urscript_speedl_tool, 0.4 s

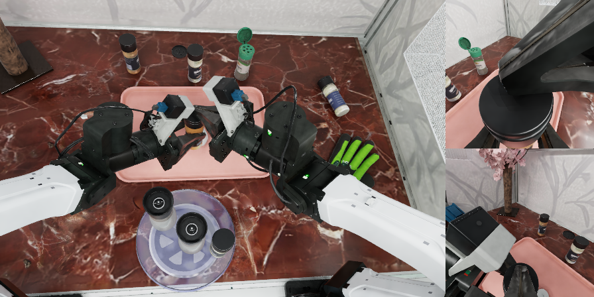R 2 486 312, -78 20 59, 60 -2 80, 0. L -3 556 315, 81 28 52, 54 0 -84, 38. Camera 711, 9 89 44, 100 -10 0

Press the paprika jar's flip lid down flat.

speedl(in_tool([0.040, 0.001, -0.046, 0.02, -0.07, 0.01]), a=5) # right
rq_move(255) # right
speedl(in_tool([-0.007, -0.005, -0.001, 0.02, -0.02, -0.03]), a=5) # left
rq_move(255) # left
